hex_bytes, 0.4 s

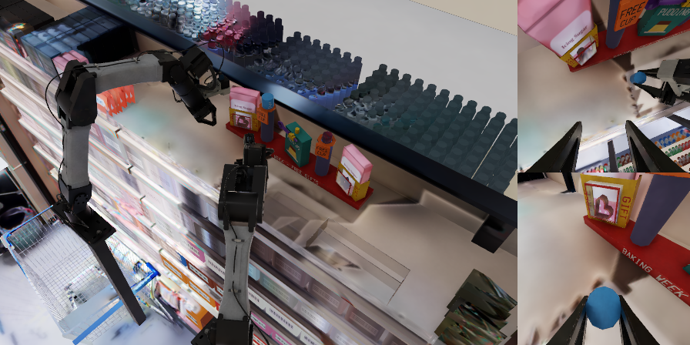R -33 991 898, -12 55 83, 99 1 14, 39. L -155 847 964, 36 92 17, 49 -3 -87, 59. Camera 1023, 0 75 66, 100 0 0

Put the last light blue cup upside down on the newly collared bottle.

97E7F87227F980F7F8A157E079577B81783C7CC5BC
